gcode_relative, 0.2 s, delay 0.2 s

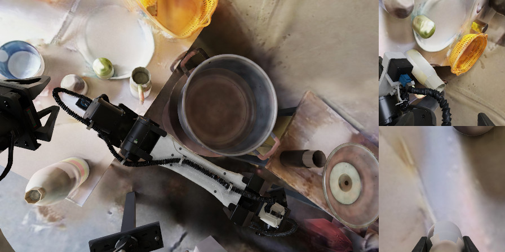R 376 209 47, 23 31 -92, 73 -68 -5, 33. L 427 289 268, 53 -48 -70, 76 -9 64, 59. Camera 331 145 714, -1 -24 -97, -18 -96 24

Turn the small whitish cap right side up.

T1 G91 G1 X0.3 Y1.1 Z-10.2 A-0.6 B0.6 C0.1 S0.0
T2 G91 G1 X0.7 Y-0.1 Z0.4 A0.1 B-0.1 C0.2 S60.2
